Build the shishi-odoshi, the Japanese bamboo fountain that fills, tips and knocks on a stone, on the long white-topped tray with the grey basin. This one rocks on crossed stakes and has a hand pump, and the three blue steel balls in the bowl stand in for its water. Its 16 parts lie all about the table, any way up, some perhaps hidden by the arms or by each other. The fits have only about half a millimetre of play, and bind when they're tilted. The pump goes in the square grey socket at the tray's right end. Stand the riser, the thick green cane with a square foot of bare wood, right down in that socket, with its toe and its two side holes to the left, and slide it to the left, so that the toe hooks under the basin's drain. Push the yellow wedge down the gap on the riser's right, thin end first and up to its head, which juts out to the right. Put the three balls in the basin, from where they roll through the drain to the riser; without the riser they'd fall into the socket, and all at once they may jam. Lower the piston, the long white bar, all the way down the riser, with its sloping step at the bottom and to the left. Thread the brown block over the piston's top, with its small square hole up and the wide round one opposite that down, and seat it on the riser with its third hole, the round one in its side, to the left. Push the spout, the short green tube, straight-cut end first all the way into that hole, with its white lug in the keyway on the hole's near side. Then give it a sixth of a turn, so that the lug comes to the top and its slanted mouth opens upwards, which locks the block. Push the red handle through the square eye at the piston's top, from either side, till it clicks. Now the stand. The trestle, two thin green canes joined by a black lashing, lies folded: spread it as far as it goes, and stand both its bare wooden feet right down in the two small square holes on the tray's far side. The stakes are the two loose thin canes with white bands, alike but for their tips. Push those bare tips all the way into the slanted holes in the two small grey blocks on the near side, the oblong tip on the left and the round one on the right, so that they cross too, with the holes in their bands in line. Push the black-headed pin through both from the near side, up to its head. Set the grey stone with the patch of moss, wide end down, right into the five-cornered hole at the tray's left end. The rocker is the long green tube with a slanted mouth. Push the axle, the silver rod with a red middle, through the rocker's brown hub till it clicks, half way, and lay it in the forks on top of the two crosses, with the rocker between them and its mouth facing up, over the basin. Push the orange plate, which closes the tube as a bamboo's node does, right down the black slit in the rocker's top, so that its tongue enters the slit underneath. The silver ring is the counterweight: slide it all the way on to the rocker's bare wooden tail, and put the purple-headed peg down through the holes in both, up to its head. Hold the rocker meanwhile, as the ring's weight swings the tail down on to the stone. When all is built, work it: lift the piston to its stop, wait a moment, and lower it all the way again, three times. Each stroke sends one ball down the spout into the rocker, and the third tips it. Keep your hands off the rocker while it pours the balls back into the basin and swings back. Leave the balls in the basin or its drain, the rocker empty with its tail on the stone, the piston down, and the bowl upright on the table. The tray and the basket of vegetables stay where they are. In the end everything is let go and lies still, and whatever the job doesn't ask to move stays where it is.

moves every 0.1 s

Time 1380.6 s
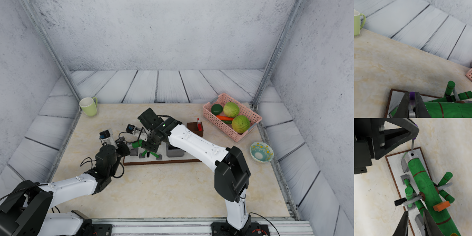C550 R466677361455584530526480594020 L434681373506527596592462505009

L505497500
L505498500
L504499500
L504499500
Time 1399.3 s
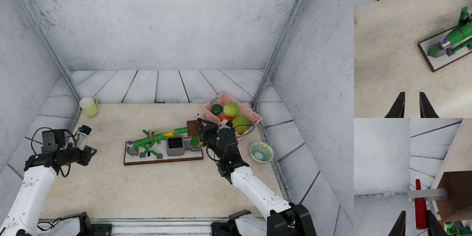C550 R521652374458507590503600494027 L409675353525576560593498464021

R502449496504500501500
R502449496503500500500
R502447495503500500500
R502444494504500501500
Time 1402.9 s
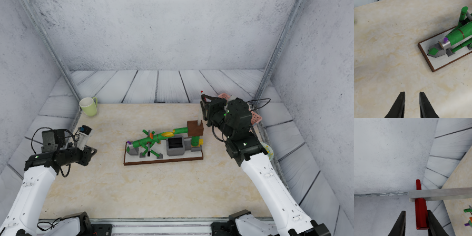C550 R522619373458506590504600494027 L409675353525576560593498464021

R500489498504500501500
R500489498504500502500
R501489498504500502500
R501490499504500502500
R501490499503500502500
R500490498503500501500
R500490498503500501500
R500490499503500502500
R501490499504500502500
R501490500504500502500
R500490500504500501500
R500490499504500501500
R499494500503500501500
R499499501501500501500
R500503502
R500507502
R499513502
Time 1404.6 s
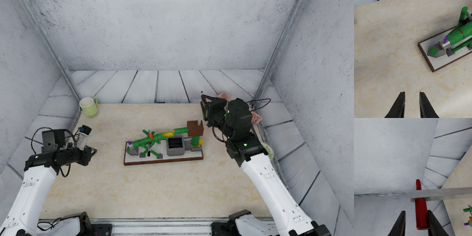C550 R522619372458507590504600494027 L409675353525576560593498464021

R499519502
R499528503
R499538505
R498549507
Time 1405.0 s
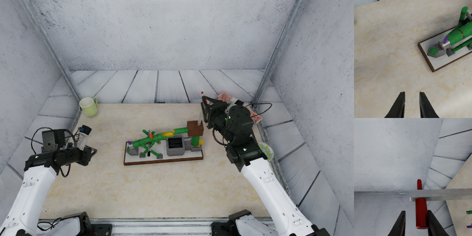C550 R522619371458499591501600502027 L409675353525576560593498464021

R498561508495500499500
R497573510492500498500
R496572511488500496500
R496572513484500495500
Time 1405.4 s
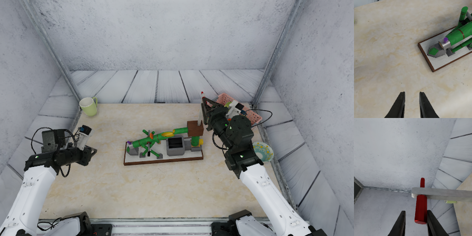C550 R523619370458486590497599514027 L409675353525576560593498464021

R496572514480500494500
R495572514480500494500
R495572514479500493500
R496573515479500493500
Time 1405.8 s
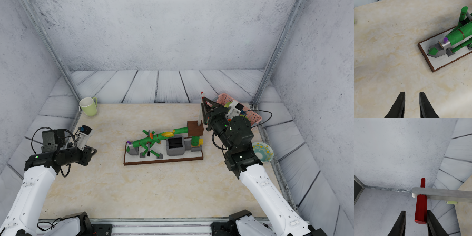C550 R523619370458485590497599515027 L409675353525576560593498464021

R496571514479500493500
R496583514479500493500
R496578511479500493500
R497576508481500494500
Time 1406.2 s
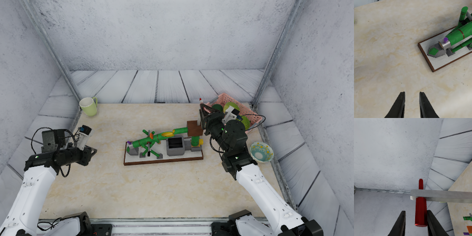C550 R522631372458492590499600508027 L409675353525576560593498464021

R499565505486500496500
R499565503488500496500
R499562503488500496500
R499553503489500497500
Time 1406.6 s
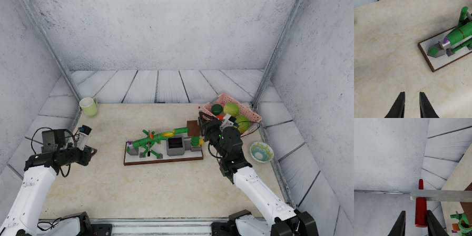C550 R522643373458495591500600505027 L409675353525576560593498464021

R499546502490500497500
R500542501490500497500
R500541501490500497500
R499540501489500497500
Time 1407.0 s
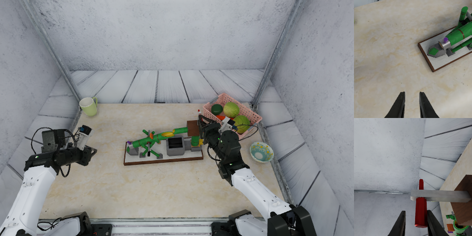C550 R522647373458495591500600506027 L409675353525576560593498464021

R499540501489500496500
R499537501488500496500
R499538501488500496500
R499540501488500496500
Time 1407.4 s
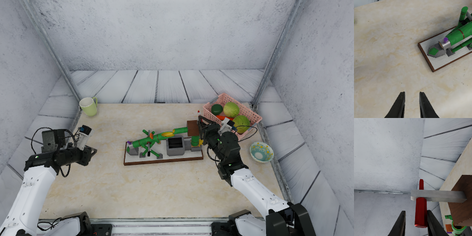C550 R522649373458494590500600507027 L409675353525576560593498464021

R500542500487500496500
R500542500487500496500
R500538500487500496500
R499534501488500496500
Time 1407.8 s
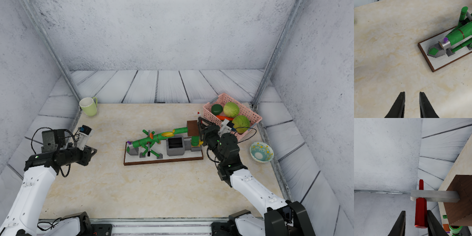C550 R522651373458494591500600506027 L409675353525576560593498464021

R499533501488500496500
R499534500488500496500
R500533500488500496500
R500532500488500496500
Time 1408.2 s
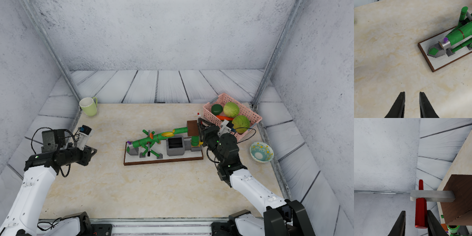C550 R522653373458497591501600504027 L409675353525576560593498464021

R500528500489500497500
R500521500491500497500
R500517499493500498500
R500512499495500499500
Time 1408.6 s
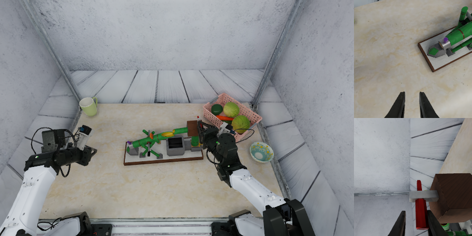C550 R522658373458504591503600497027 L409675353525576560593498464021

R500507499
R500503500
R500502500
R500502500
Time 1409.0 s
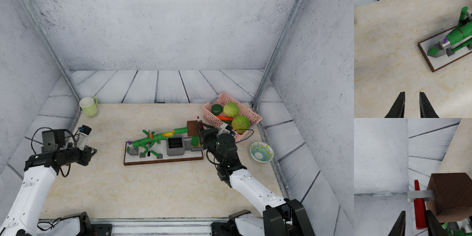C550 R522659373458505591503600496027 L409675353525576560593498464021

hold
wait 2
R500496500
R500490500501500500500
R500480500
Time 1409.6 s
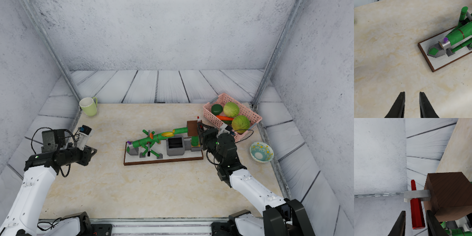C550 R522660373458507590503600493027 L409675353525576560593498464021

R500469500504500501500
R500455500505500501500
R500449499506500501500
R500445499505500501500
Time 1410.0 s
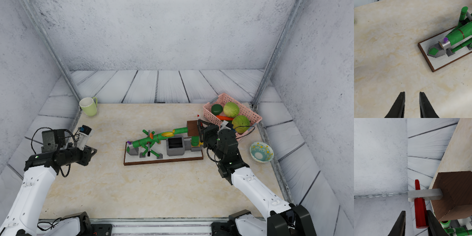C550 R522656373458509590504600492027 L409675353525576560593498464021

R500441498506500501500
R501439498506500501500
R501436497507500502500
R502435496507500502500
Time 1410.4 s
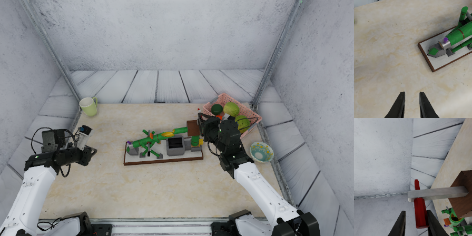C550 R521645374458512590505599489027 L409675353524576560593498464021

R502433495508500502500
R502430495509500503500
R502430494510500503500
R502436495509500503500
